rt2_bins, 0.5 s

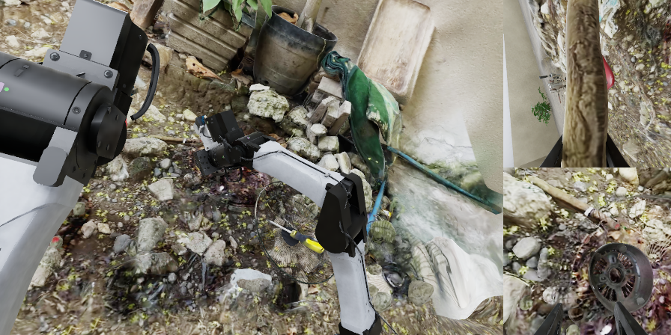R 541 -62 86, 57 5 -82, 33 -93 17, 52. L 327 309 423, 66 54 -52, -43 -29 -86, 34. Camera 2 198 725, 56 -44 -70, -27 -90 34

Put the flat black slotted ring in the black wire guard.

0 130 132 124 125 131 126 119 128 124 127 122 127 131 255
